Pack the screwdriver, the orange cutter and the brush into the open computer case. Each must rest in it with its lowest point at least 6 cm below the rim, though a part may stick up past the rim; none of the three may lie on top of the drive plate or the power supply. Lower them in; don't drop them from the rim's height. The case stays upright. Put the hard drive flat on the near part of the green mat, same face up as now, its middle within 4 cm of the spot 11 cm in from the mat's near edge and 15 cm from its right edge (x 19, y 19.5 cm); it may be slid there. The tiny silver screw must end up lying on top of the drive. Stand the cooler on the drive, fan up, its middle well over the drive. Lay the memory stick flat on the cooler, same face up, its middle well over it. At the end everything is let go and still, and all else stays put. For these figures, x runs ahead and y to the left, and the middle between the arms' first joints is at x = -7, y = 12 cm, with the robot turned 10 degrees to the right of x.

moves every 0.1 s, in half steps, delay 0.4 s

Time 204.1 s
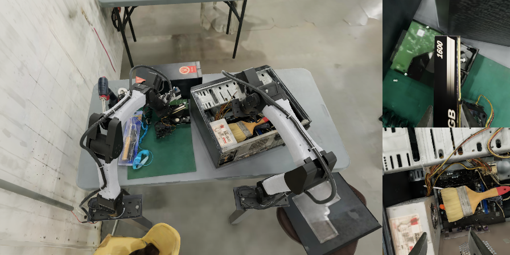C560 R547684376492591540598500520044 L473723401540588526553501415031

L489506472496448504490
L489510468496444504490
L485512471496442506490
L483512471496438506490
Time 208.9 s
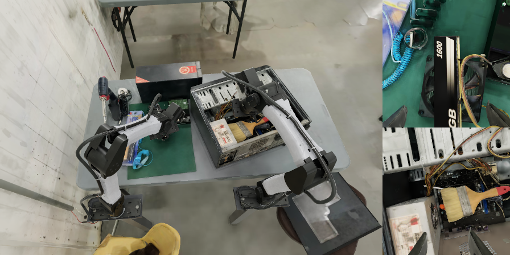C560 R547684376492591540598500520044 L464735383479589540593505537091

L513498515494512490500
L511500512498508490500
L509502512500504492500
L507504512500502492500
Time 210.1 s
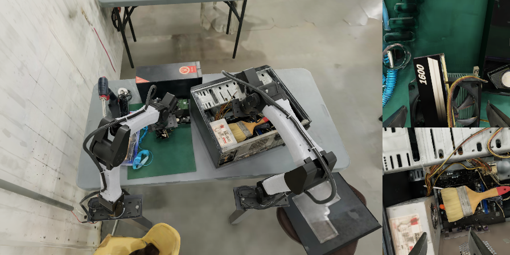C560 R547684376492591540598500520044 L464738389488594532597504525091

hold
hold
hold
hold
hold
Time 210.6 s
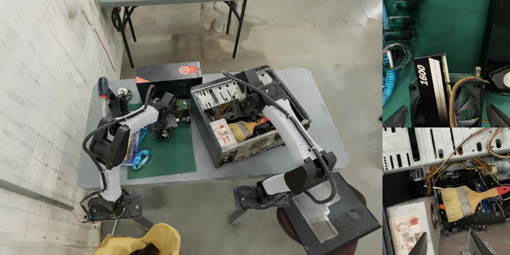C560 R547684376492591540598500520044 L463738389489595530597503526091

hold
R500500500500500500494 L500496502500500502494
R500500500500500500494 L500496502500500502494
R500500500500500500488 L500496502502500500488
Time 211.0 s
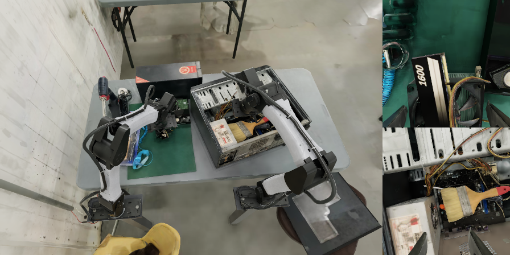C560 R547684376492591540598500520044 L464738388490595530597502525091

R500500500500500500490 L500494502502500500488
R500500500500500500494 L500494502502500500488
L500494502502500500488
L500494502502500500488
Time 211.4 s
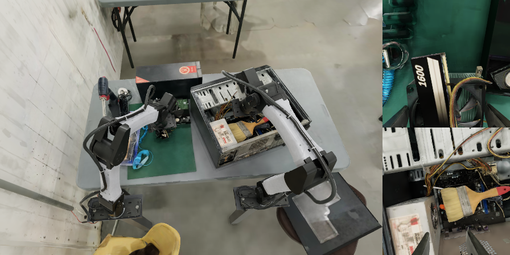C560 R547684376492591540598500520034 L464739388490595529597502525081

L500494502502500500494
L500494502502500500494
R484502503500494498500 L500482502502500500494
R468504503500488498500 L500470502502500500504
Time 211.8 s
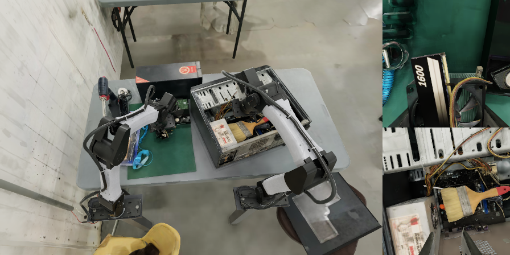C560 R547684376492591540598500520028 L464739388490595529597502525075

R444508508500478496500 L500446504
R421514513500468494500 L504422508
R409512520502462492500 L501398512510502496500
R409506522504462494500 L495382512514502493500
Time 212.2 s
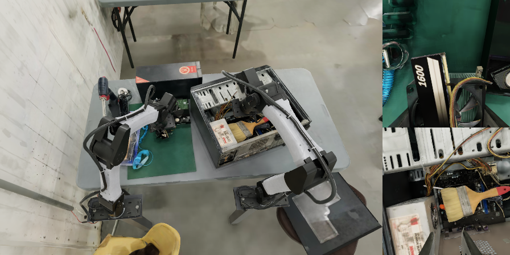C560 R547684375491591540598500521028 L463739388490595528597503525075

R417500520506464496500 L490380510516502493500
R417500520506464496500 L478384505516504491500
R413502518504462494500 L466392495514506493500
R415504518504464494500 L459404488512506493500
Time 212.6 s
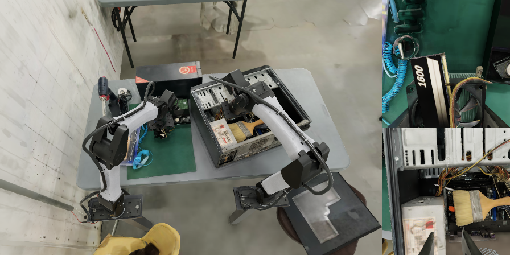C560 R536688376489592536594498535028 L462733386487596523597507524075

R413506516504462494500 L457406486512508493500
R411504516504462496500 L455408482512510493500
R413504516504462498500 L457416478510512494500
R413508516504462496500 L455416478510512494500
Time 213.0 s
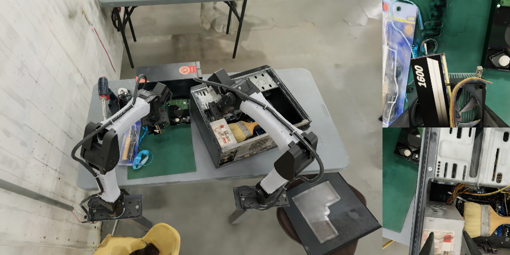C560 R523690379485593534585494552028 L456718384488596525597506523075

R409508514504460496500 L453418472508512494500
R410508512502462496500 L457422474508512494500
R412518512502456494500 L461420480510512494500
R411526514500452492500 L463420482512512493500
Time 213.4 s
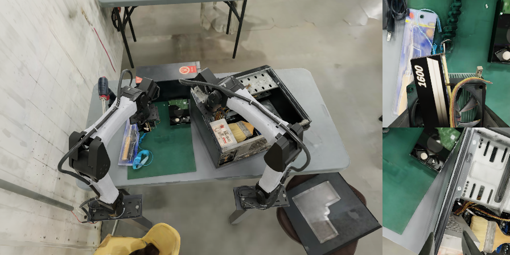C560 R513691381482593532576492564028 L448709381489596527598505521075

R434522509500462494500 L478436491512510493500
R440532511500460494500 L494452498512508495500
R440534513500454494500 L506466502510506496500
R439548519500448492500 L506474500508504496500
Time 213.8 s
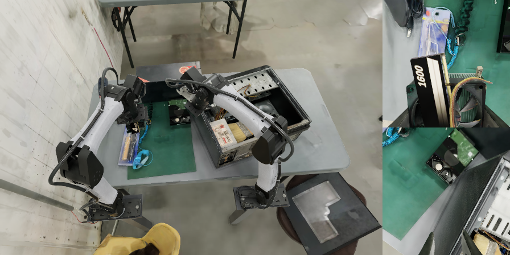C560 R500693384479593529563490577028 L439701375490596525598505517075

R443562519498442490500 L506474502510504494500
R455568520497442488500 L508474502510502494500
R463568524498440490500 L506474500508502496500
R473566523498444490500 L504480502508500498500
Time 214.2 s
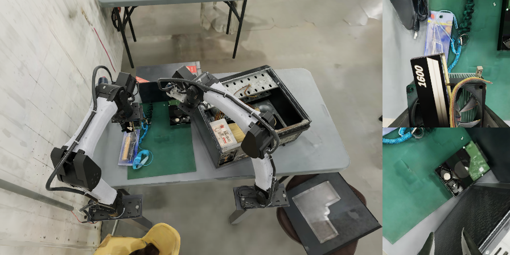C560 R491699387477594524545489589028 L437697374491596527599505514075

R481560523498450492500 L502490500
R487552523500458494500
R489534515500470498500
R489528513500474498500
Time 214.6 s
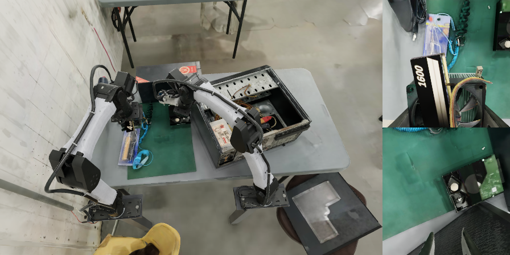C560 R486708390477596516522489597028 L437695375493595530599503513075

R487526515500476500500
R489530515498478498500
R491532512498480498500
R491530512498482498500
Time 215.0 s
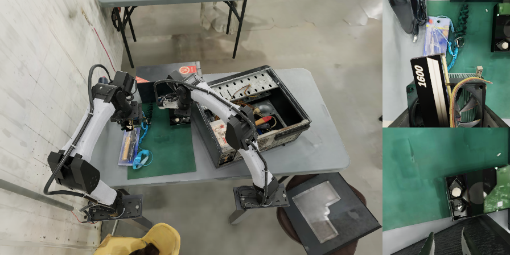C560 R486715392479597511503490599028 L437694374494595531599502513075

R490528510498484498500
R490528510498484498500
R492528508498486498500
R492522508498490500500
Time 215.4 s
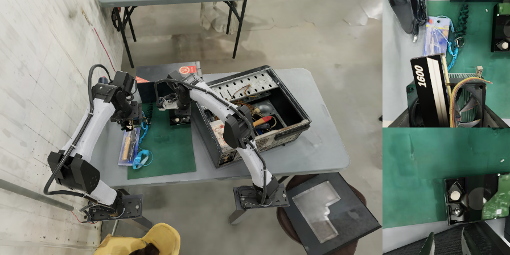C560 R485718394479597509493490599028 L437694374494595531599502513075

R492516506498494500500
R492512504
R492514504
R494514502
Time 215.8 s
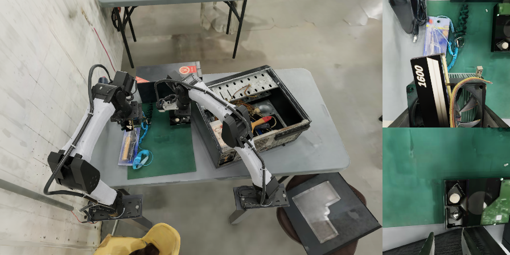C560 R485720395480598508488490599028 L437694374494595531599502513075

R494514502
R494514502
R496508502
hold
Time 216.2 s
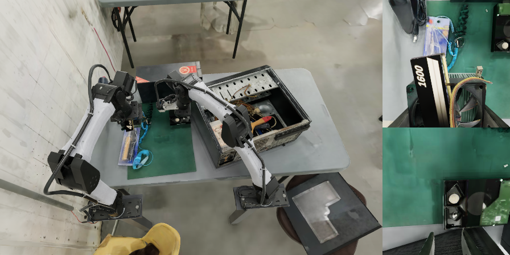C560 R484720395480598508487490599028 L437694375494595531599502513075

hold
hold
hold
hold
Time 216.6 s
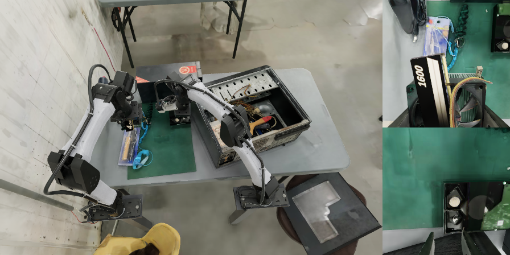C560 R484722396480598506486491599028 L437694375494595531599502513075

hold
R496516500498500502500
R492532498494500504500
R490554496490500504500
R494570490486500501500
R495574486486500501500
R495566486488502501500
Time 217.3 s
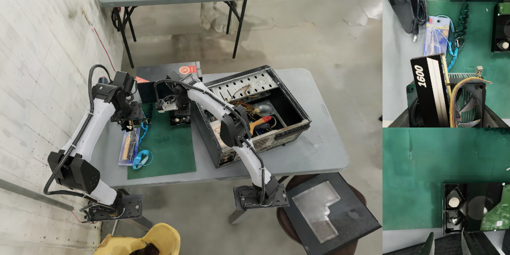C560 R483722396478597507486490599028 L437694374494595531599502513075

R497552488490502498500
R500544490492502498500
R500540490494502498500
R502538490494502498500
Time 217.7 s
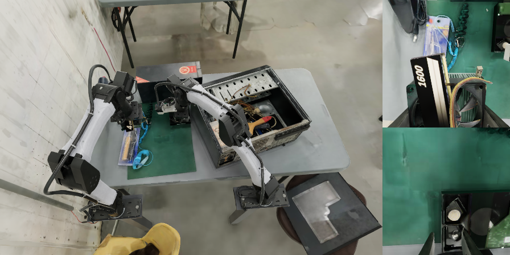C560 R481730397475597504486493599028 L437694374494595531599502513075

R501538488494502498500
R501538488494502496500
R501536488494502496500
R501534488494502496500
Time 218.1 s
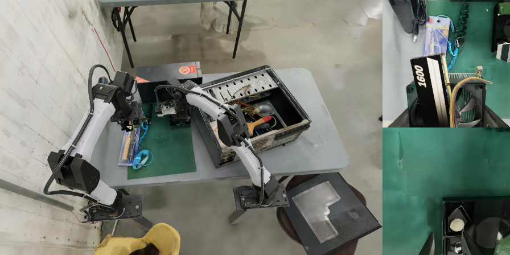C560 R480734397474596502486494599028 L437694374494595531599502513075

R501528488494502496500
R503526488494502496500
R501524488494502496500
R501520488496502498500
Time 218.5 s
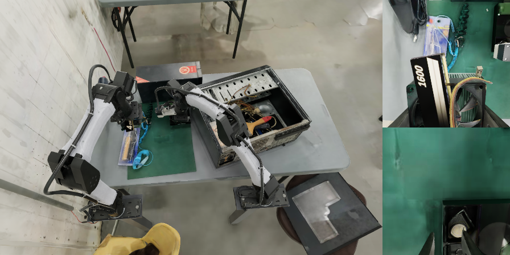C560 R479736397474596502486494599028 L437694374494595531599502513075

R502518490
R501516488
R502510490
R502506494
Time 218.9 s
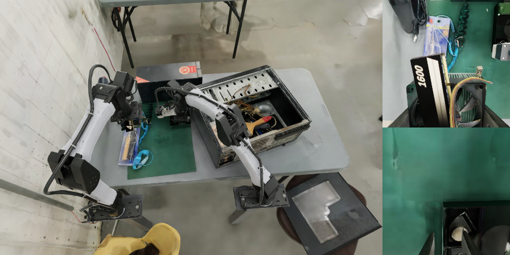C560 R479738397474597501486495599028 L437694374494595531599502513075

R504506494
R504506494
R504506494
R504506496
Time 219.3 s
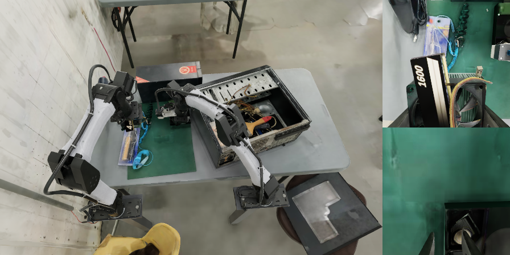C560 R480739396474597500486496599028 L437694374494595531599502513075

R504506494498502498492
R504506494498502498492
R506506494496502496485
R506506492496500496486
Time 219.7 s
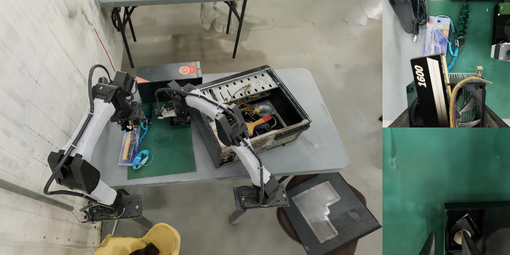C560 R480739396474597501487496599028 L437694374494595531599502513075

R504506494498500498489
R504506496500500498493
R504506500
R504506500
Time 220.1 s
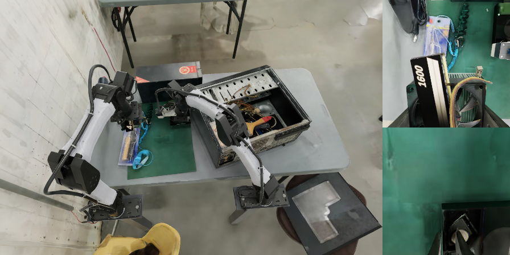C560 R480739397474596501487496599011 L437694374494595531599502513075

R504506500
R504496500
R504488500498500496497
R504478500
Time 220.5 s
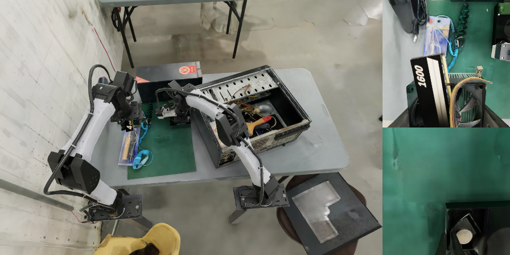C560 R480739396473596500487497599004 L437694374494595531599502513075

R500468504
R494462508
R492458510502500502497
R493460512
R491464516506500504497
R491466516508500506497
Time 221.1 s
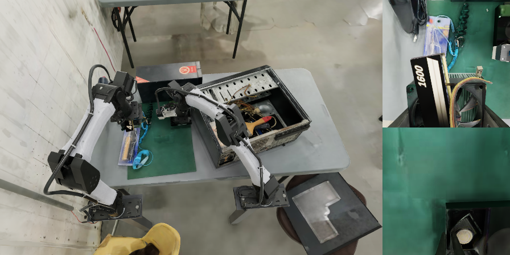C560 R481738395476597497487500599004 L437694374494595531599502513075

R491468516510500506497
R491468516510500506497
R493468514508500506497
R493470514508500506497
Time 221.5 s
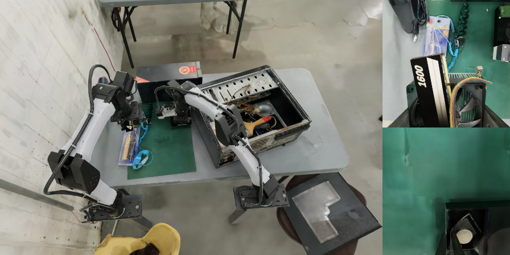C560 R481737394477597494487503599003 L437694374494595531599502513075

R493470514508500506497
R493472512508500506497
R492476510508500504497
R494480508506500504497
R496480508506500504497
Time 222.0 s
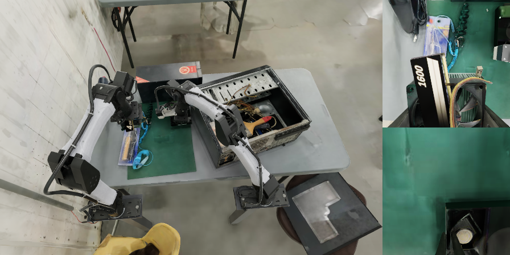C560 R481737394477597494487503599004 L437694374494595531599502513075

R498484506
R496486504
R496486502
R498486502
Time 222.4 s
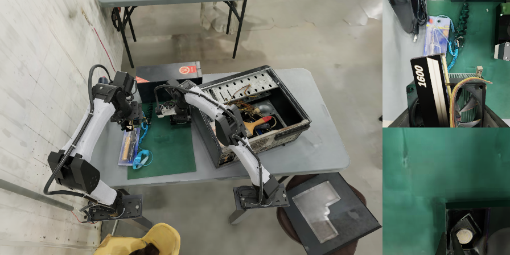C560 R480736395477597496487501599004 L437694374494595531599502513075

R500488502
R500488500
R500488498
R500492498
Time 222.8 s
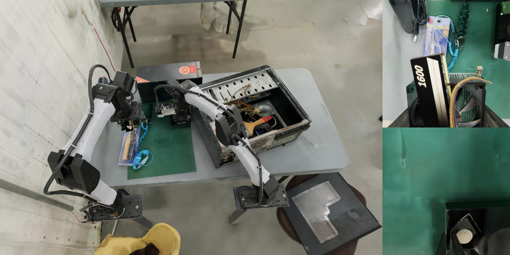C560 R480736396476597497487500599003 L437694374494595531599502513075

hold
R502506498
R502508498
R502508498
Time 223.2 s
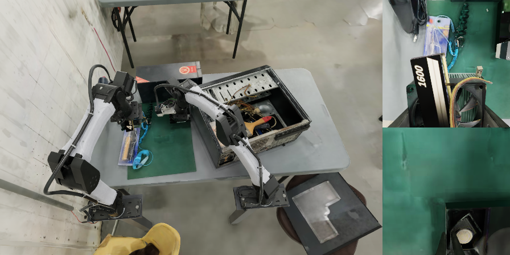C560 R480734396475597498487499599003 L437694374494595531599502513075

R502506498
R499506488
R497508478
R494506458
R487502440
R476498419
R472496407
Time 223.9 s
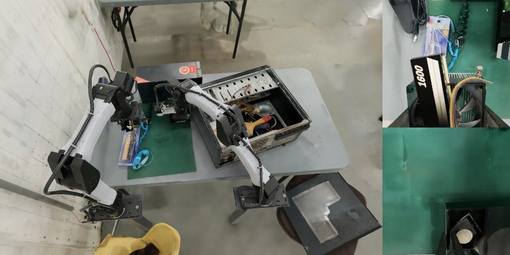C560 R480734396475597498488499599003 L437694374494595531599502513075

R481498425
R483502427496500496497
R485508427
R487510425
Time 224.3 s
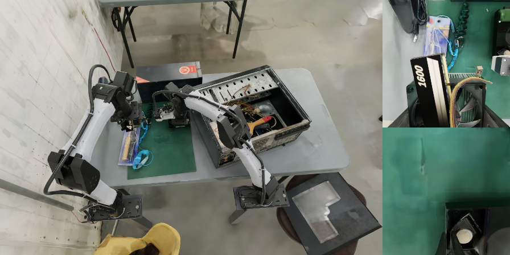C560 R478734388475597499487498599003 L437694374494595531599502513075

R482508415
R480506413
R483506421
R484508419
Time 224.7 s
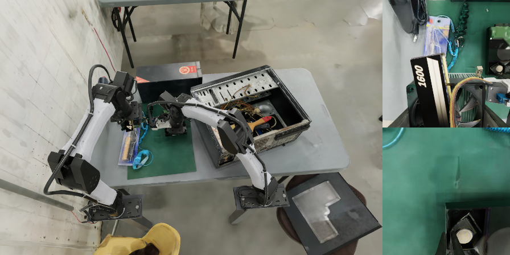C560 R475733376475597498486499599003 L437694374494595531599502513075

R486510419
R489512424500502496497
R487512421
R489512426
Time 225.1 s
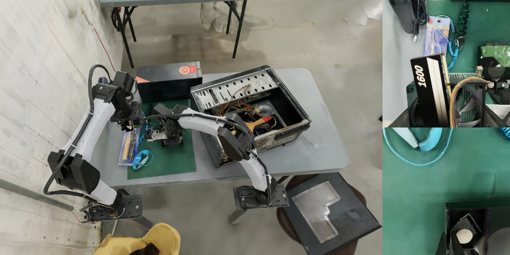C560 R471733362474597497485499599003 L437694374494595531599502513075

R496512444
R496512452500504496497
R496512460500504496497
R501512470502504494497
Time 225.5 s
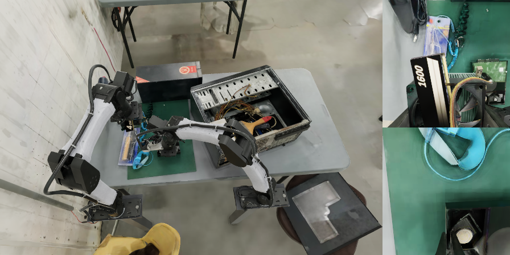C560 R468733349474596497484499599003 L437694374494595531599502513075

R501512472
R501512476
R503518482
R505526488
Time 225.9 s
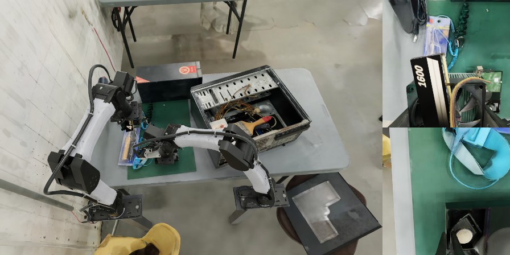C560 R466733341474596496485500599003 L437694374494595531599502513075

R508524494
R510526496
R506528496
R508528496
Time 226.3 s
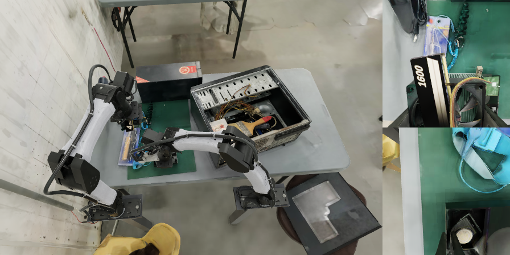C560 R465734338474596497486500599003 L437694374494595531599502513075

R510532494500498494497
R510536494500498494497
R510534494500498494497
R510530494500500492497
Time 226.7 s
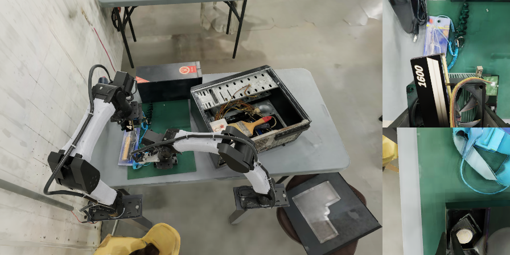C560 R465735339473596497486499599003 L437694374494595531599502513075

R510526494500500492497
R508524496500500492497
R508526496500498492497
R508524496500498494497
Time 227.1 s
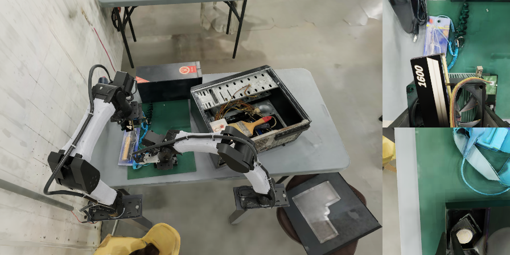C560 R465737339473596497486499599003 L437694374494595531599502513075

R508524496500498494497
R508524496500500492497
R506520496
R504520496
R504516498
R504512500
R502508500
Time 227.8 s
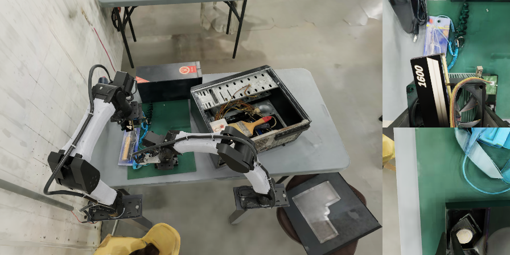C560 R465737338474596497486499599003 L437694374494595531599502513075

R502508500
R502508500
R502506500
R502506500
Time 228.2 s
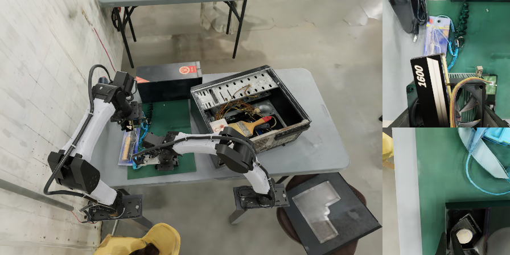C560 R466738338475597498485498599003 L437694374494595531599502513075

R502506500
R502506500
R502506500
R500506498
R500504498
R502504498
R502504500
R502504498
R500504498
R500500498500500500521
R500498500500500500521
R500498502500500500514
R500498504
R504482502
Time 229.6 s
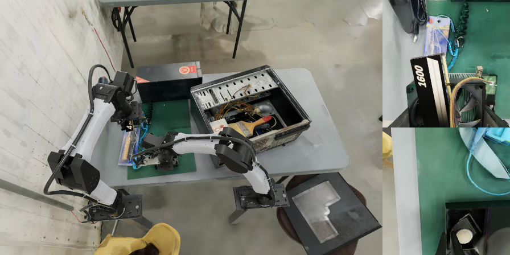C560 R466739338476597498485499599009 L437694374494595531599502513075

R506468502
R512438501 L508506498
R512410503504500506500 L516512493
R498410508507500512500 L516512491
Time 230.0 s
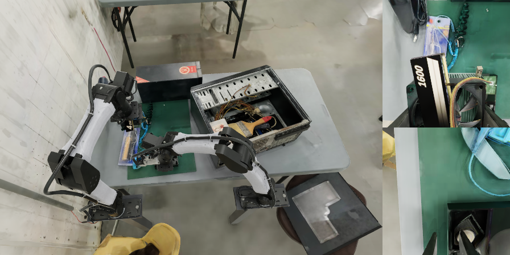C560 R465739337476597497485499599023 L437694374494595531599502513075

R502390510509504520500 L521514487
R516378509509508522500 L527516487
R528370509507512520500 L531518483
R548382510507516518500 L541522476
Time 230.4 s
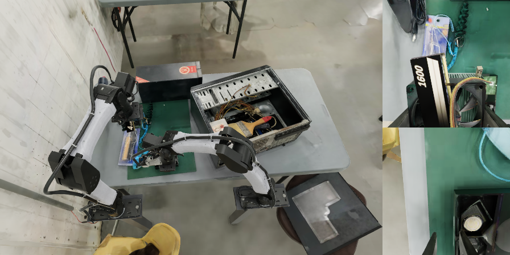C560 R470737336483598495485503599023 L438695374494595530599503513075

R561400511505520516500 L547528472
R572416507505524512500 L551532470
R578422507505524512500 L549534470
R580424504505526512500 L547534470502494498500
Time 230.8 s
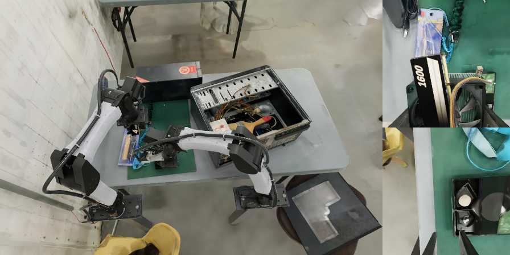C560 R473724336479598497489501599023 L443700372494595529599503512075

R580424504505526512500 L547532470502494498500
R578424505505526514500 L547532470502494500500
R580428504503526512500 L547534472504494500500
R580432504503526512500 L547538474504494500500
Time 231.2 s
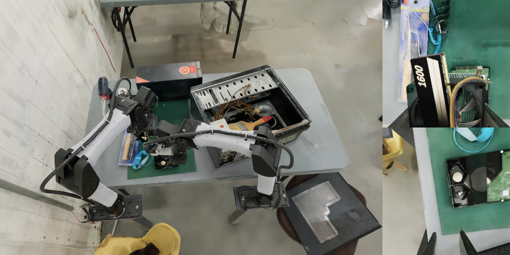C560 R483714337475597500500500600023 L452706368494595530599503510075

R580434502505526512500 L539548476502492502500
R580436500505524512500 L531558479500492502500
R576440501504524510500 L523562483498494504500
R556454502504518510500 L513552485496494506500
